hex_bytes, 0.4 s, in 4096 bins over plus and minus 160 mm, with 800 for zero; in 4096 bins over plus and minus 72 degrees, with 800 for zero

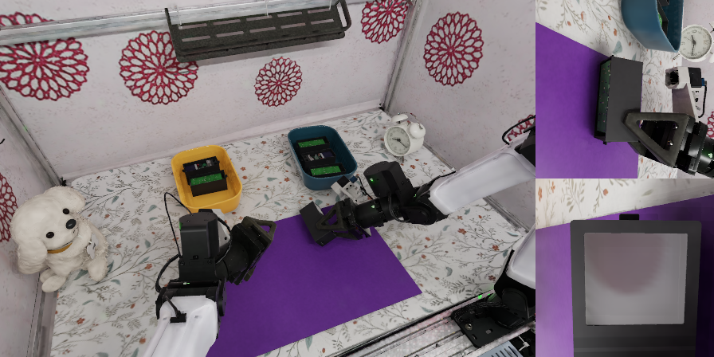R 140 611 458, -82 58 7, 58 79 19, 41. L -10 520 365, 55 43 72, 44 -88 20, 68. Camera 651, 0 69 72, 100 0 0

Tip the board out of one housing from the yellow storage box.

8338C379E7CC827845FFF800800800800800800429
